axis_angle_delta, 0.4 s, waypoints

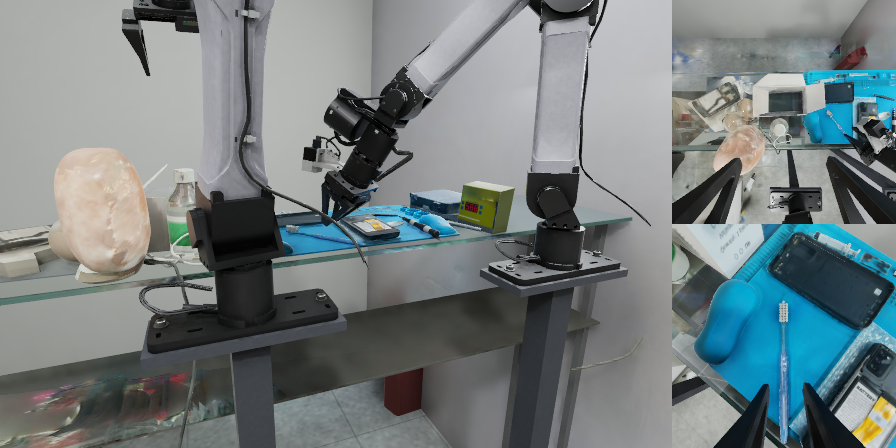R 271 33 52, 42 34 -84, 63 -78 0, 37. L 279 278 310, 48 0 -88, 1 -100 1, 92. Camera -402 269 222, 91 -33 -25, -34 -94 0

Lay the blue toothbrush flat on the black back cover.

right position: 0.2 0.3 -5.0; rotation: 0.55 -0.84 -0.05 1.1; gripper: 3.6
